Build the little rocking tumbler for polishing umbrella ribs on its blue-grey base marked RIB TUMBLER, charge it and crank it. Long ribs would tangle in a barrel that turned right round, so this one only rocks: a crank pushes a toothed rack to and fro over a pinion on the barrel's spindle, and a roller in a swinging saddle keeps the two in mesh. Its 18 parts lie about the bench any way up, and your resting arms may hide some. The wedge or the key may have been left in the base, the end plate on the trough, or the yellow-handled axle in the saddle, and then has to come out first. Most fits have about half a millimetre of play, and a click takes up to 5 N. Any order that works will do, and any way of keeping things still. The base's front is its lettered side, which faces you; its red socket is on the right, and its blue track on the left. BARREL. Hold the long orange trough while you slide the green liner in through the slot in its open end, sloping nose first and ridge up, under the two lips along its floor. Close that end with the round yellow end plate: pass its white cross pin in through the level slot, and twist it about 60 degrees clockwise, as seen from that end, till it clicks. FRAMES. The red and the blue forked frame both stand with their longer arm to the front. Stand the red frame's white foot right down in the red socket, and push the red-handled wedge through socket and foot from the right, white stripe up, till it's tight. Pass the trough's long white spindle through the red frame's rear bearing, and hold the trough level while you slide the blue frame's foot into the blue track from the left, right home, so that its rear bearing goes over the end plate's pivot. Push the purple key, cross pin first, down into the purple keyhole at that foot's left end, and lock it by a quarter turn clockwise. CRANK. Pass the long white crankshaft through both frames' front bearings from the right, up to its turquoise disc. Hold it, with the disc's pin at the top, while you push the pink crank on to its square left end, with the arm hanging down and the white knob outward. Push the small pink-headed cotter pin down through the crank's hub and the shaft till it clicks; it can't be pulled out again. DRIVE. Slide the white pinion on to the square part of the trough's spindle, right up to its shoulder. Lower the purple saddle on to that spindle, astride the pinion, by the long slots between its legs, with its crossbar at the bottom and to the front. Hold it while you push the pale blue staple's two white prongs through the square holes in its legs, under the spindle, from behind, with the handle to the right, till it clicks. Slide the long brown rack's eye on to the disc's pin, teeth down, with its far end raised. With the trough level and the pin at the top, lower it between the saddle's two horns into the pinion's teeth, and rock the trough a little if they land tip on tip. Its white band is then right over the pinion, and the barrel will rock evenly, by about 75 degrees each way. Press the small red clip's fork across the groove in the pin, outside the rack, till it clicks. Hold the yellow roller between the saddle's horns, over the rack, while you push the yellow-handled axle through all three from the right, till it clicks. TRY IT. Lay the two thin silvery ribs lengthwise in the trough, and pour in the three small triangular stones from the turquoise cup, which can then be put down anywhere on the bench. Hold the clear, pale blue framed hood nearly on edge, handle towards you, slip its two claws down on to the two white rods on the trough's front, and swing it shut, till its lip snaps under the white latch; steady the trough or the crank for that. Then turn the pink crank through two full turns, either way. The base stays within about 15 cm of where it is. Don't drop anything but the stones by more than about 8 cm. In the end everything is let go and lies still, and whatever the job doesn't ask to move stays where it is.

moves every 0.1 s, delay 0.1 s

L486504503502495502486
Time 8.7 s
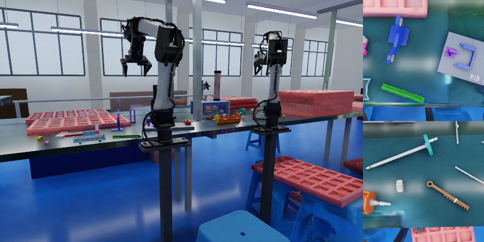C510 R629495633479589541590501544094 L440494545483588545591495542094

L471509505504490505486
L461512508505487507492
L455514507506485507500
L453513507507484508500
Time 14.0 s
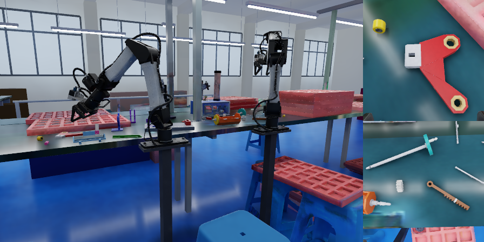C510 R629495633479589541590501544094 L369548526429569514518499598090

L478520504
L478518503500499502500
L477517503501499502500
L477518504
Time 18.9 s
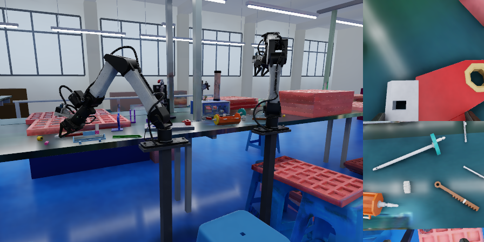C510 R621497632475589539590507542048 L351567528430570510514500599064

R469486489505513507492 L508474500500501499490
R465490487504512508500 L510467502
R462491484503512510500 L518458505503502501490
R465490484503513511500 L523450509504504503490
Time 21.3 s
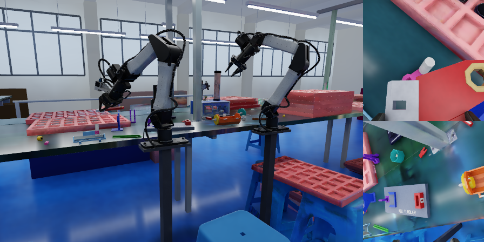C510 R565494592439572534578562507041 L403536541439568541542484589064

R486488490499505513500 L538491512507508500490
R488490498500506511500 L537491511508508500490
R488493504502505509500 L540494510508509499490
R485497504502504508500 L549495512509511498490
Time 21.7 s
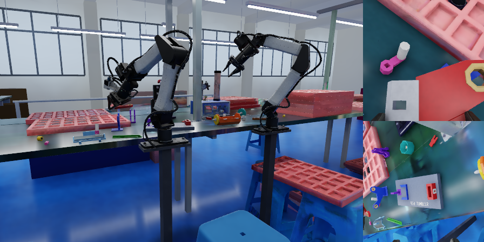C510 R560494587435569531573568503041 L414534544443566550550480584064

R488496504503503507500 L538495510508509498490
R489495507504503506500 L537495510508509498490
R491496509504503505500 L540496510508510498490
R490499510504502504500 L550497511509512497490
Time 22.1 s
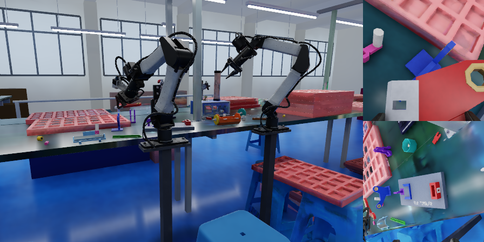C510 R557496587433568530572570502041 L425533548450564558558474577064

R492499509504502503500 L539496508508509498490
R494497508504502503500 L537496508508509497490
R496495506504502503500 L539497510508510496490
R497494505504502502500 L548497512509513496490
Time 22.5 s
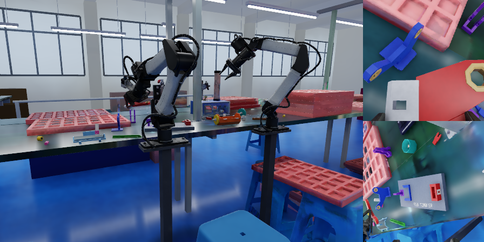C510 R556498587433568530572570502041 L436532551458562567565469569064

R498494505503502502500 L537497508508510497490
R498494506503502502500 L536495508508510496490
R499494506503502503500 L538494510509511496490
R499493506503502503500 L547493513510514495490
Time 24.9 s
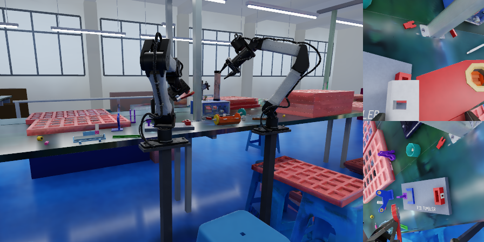C510 R555497589432566533571571503041 L501523569527553580580441512064

L536464515512509491490
L537464516512508491490
L540464517511509491490
L548461520511511490490
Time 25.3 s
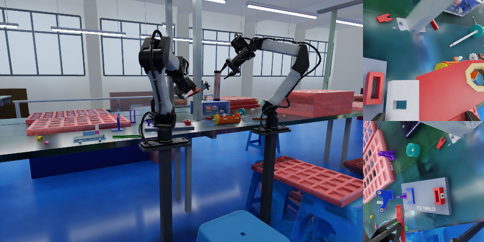C510 R555497589432566533571571503041 L512520572536551578578438505064

L537463516512508491490
L536465518511507491490
L538467521510507491490
L542467525510508491490
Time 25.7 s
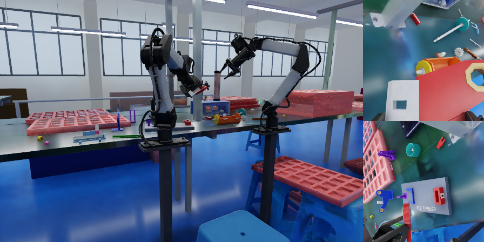C510 R555497589432566533571571504041 L522517577543550575576435499064

L535468519511507492490
L531470515511506492490
L528470513510506492490
L529471514510506492490
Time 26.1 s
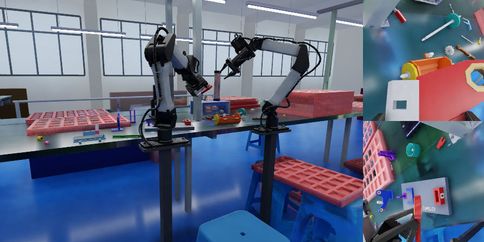C510 R555497589432566533571571504041 L529517582548548573574433495064

L526472512509505492490
L524472510509504493490
L519472507509504493490
L518473506510503493490
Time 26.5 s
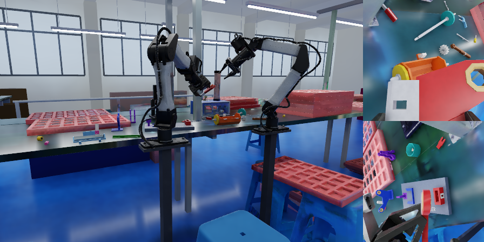C510 R555497589432566533571571504041 L534517585551548572573432493064

L517475506509503494490
L519476507509503494490
L519476508509504494490
L518476507509503494490
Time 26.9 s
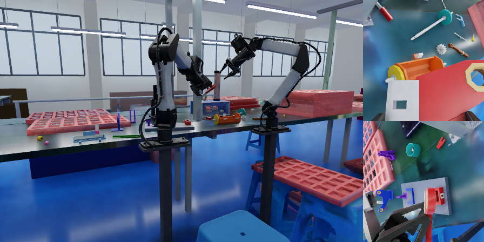C510 R555497589432566533571571504041 L536517586552548571573432493064

L516474506509503494490
L514473504509503494490
L513473504509502494490
L512474503509502494490
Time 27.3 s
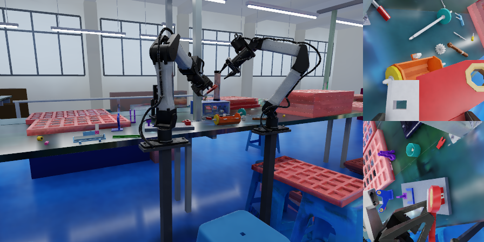C510 R555497589432566533571571504041 L537517587552548571573432492064

L512475503509502494490
L512475503509502494490
L510476503508502495490
L506480503507501496490
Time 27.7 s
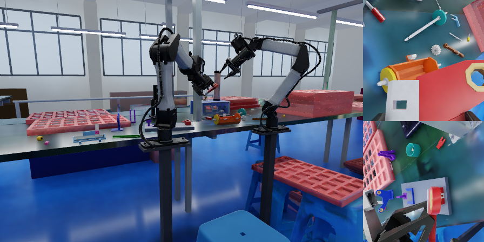C510 R555497589432566533571571504041 L539515587554544571571430489064

L503485502505501497490
L501491500503500498490
L500495499
L499497498
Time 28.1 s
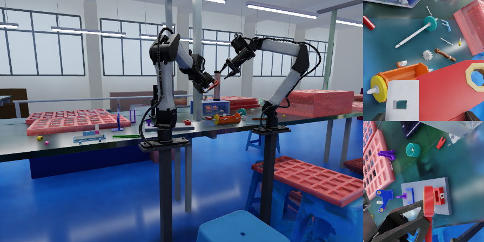C510 R555497589432566533571571504041 L540511588556540573569429486064

L499498498
L499498498
L499498498
L499499498
L499499498
hold
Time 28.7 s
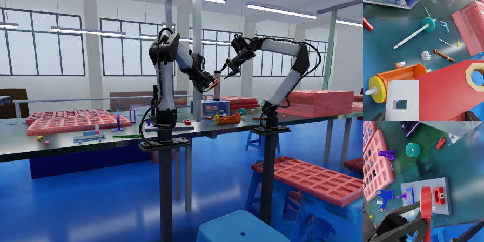C510 R555497588432566533571571504041 L540510588556539573569429485064

L499503499
L499504500
L499504500
L499503500
L499504500
L499504500
L499503500
R495500506502500501500 L499503500
R489501512503499501500 L499503500
R484506514503500501500 L499503500
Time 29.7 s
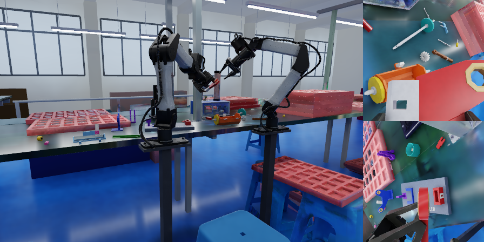C510 R555497589432566533571570504041 L540510588556538573569429485064

R481510516 L499503500
R481509514502501503500 L499503500
R484510513 L499503500
R485510512 L499503500
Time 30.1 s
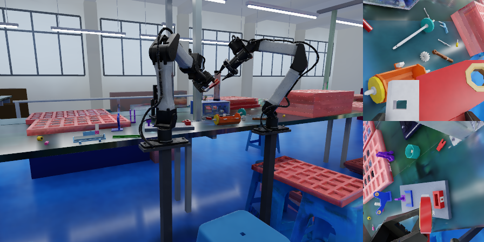C510 R552499591433566533571570505041 L540510588556538573569429485064

R485510511501501502500 L499503500
R487510510 L499503500
R488510510 L499503500
R489510509500501501500 L499503500
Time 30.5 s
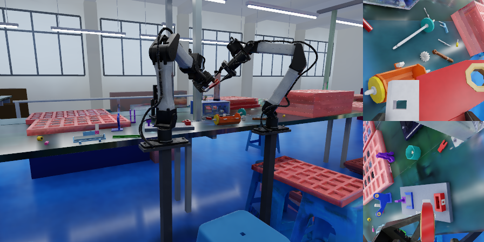C510 R550501592432566533571570505041 L540510588556539573569429485064

R489511508 L500502500
R490511508 L500502500
R492509507 L499502500
R493507507
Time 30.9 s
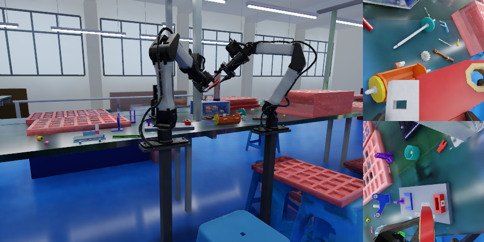C510 R549503593433566533571570505041 L540510588556539573569429485064

R493505506
R493506506
R493506506
R493506506
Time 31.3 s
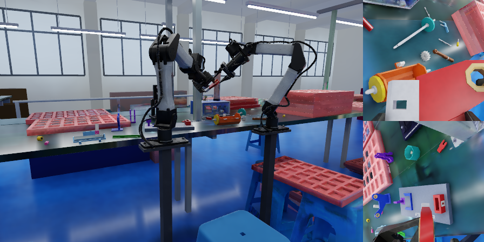C510 R549503593433566533571570505041 L540510588556539573569429485064

R494505505
R496502504
R498499503
R500499502
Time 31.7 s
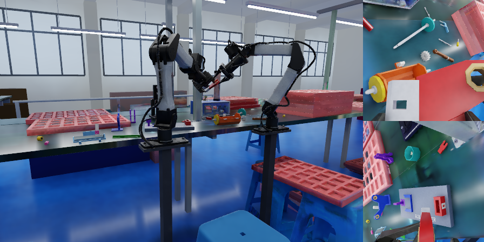C510 R547504594432565533571571505041 L540510588556539573569429485064

hold
hold
hold
R501501499499500499460
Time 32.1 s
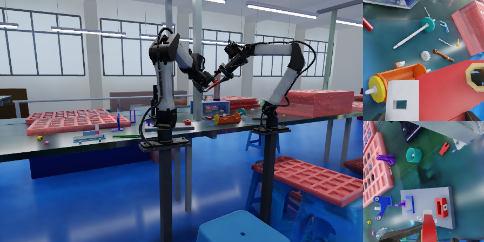C510 R547504594432565534570571505041 L540510588556539573569429485064

R501501500499500499460
R500501499499500499482
R499499498499499500489
R499499499499499500489
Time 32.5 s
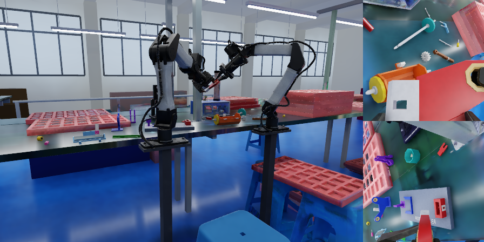C510 R548504595433566534571570505012 L540510588556539573569429486064

R499499499499499500489
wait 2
R500498499
R500498499
R500498499
R500498499
R500498499
R500498499
R500498499
R500498499
R500498499
R500498499
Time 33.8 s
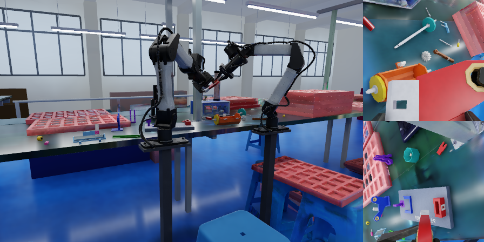C510 R547505595433566533571570504012 L540511588556539573569428486064

R500498499
R500498499
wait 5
L501500500500501501517
L501500500500501500517
L501500500500501500515
hold
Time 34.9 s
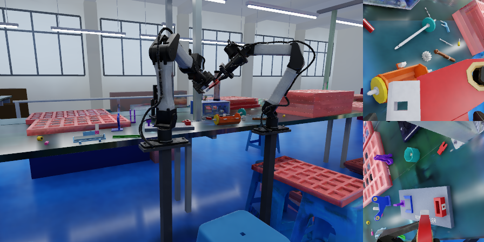C510 R547504594433566533571570504012 L540511588556539573570431483079

L501500500498499498500
L501500500498499497500
L501500500498499498500
L501500500498499498500
hold
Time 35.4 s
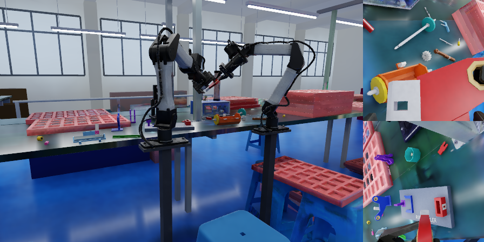C510 R547504594433566533571570504012 L540511588556539573570430484079

hold
hold
hold
hold
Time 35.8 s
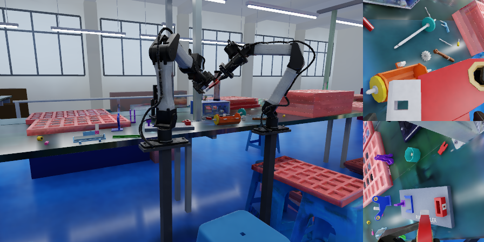C510 R547504594433566533571570504012 L540511588556539573569429485079

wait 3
L494497492500500500500
L488495484499501501500
R502503500500501499490 L481490475
R503504501 L476484468500502500500
R496507501498501494490 L467496468498501500500
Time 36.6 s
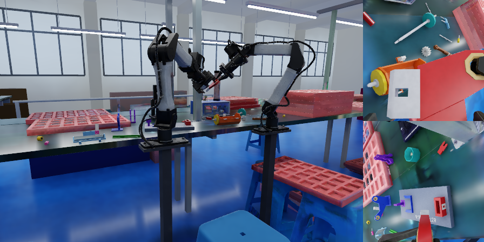C510 R548504594433566533571570504012 L538507582558540571568428485079

R490509501497500490490 L460514474494500500500
R488509501497501489490 L464525481493500501500
R482508502497500486490 L466532483491501501500
R479507502497500484490 L468531483492501500500
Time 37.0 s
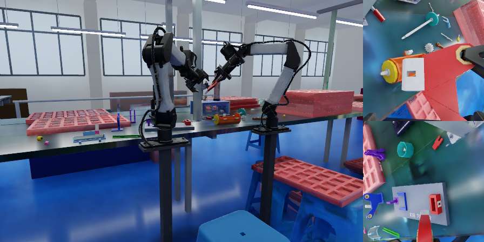C510 R544508593438573529577564504012 L528511577557543570567426490079

R478507504498501483490 L467528484494501499500
R477513502498500481490 L467528481494501498500
R479518501498500479490 L468528479494501497500
R480517501498500480490 L470526479495501496500
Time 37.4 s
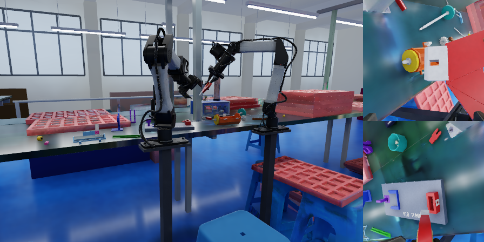C510 R533510593448582525585553506012 L517519574557547567565424499079

R480521500499500479490 L471526478495501495500
R481525499500499478490 L471527477495501494500
R482525498500499479490 L473525477496501494500
R482530498500499478490 L473525475497500493500
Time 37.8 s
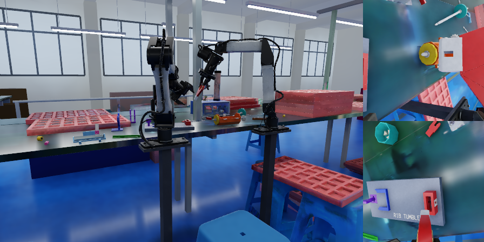C510 R523516592460589521591539509012 L506528570557549566560421507079

R483533498501498477490 L474525474497500492500
R485533498501498478490 L475524474498499492500
R487537496502498477490 L479521476499499492500
R492537495502498478490 L485517477500500492500
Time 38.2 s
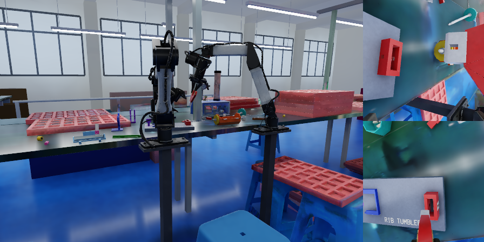C510 R513524591472594519596526513012 L496536564557549566553416516079

R495535495503498479490 L488513480501500493500
R501529496503499482490 L493508484502501495500
R505525497503499483490 L495507486503501496500
R507521499503499485490 L496506487503501497500
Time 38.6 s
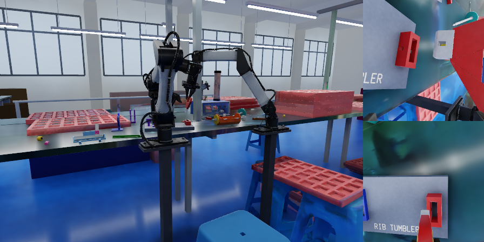C510 R507532588481596519597516516012 L493539560559546567546414519079

R507520499503500486490 L495507487502500497500
R508521499503500486490 L496506489503500498500
R509519499502500487490 L497505490503501499500
R509518500502500488490 L499504491503501499500
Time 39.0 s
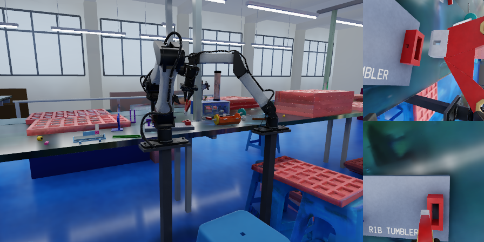C510 R505536587484597520598512518012 L491541558559545567544412521079

R510517500502500489490 L499503493503501500500
R510517500502500489490 L500503493
R509518499502500489490 L500504494
R509518499502500489490 L500504493
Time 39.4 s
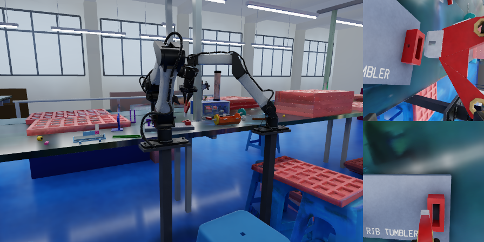C510 R505537587486597519598511518012 L491541558559545567543412520079

R510516501502500490490 L500504493
R511512502503501490490 L500504494
R511510502503501491490 L500504494
R511510502503501491490 L500502495
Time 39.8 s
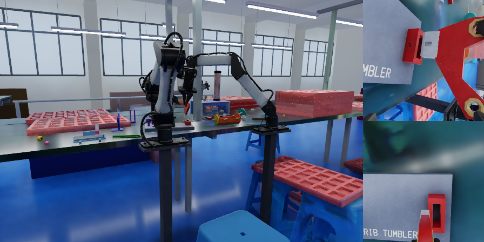C510 R504539586486597519598510519012 L490543557559545567543412521079

R511511502502501491490 L500498498
R511510501502501491490 L500497500
R510507501501501493490
R508502500501500495490
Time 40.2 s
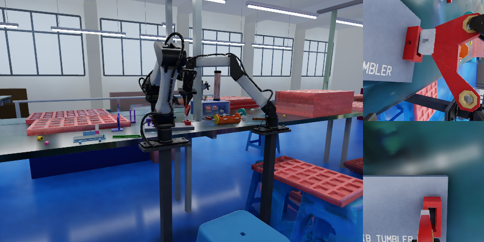C510 R506542587493597521598503518012 L491542557559543568544412518079

R505499500
R502499500
hold
hold
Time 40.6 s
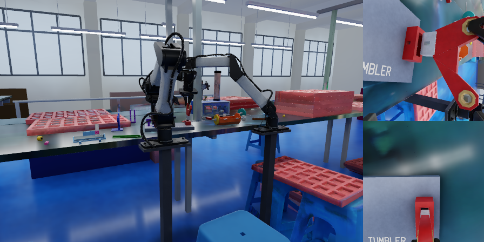C510 R507541587495597522598501518012 L491542557559543568544412518079

hold
R499502498
R499502497502500500490
R499502497
R499503498
R500503500
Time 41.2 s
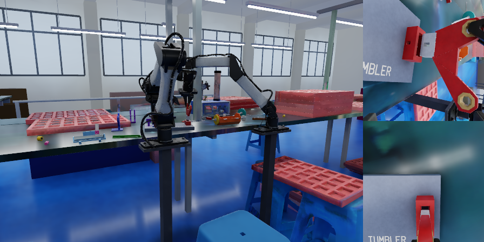C510 R507541586495597523598501519012 L491542557559543568544412518079

R501503502
R501503502
R501503502
R500502502
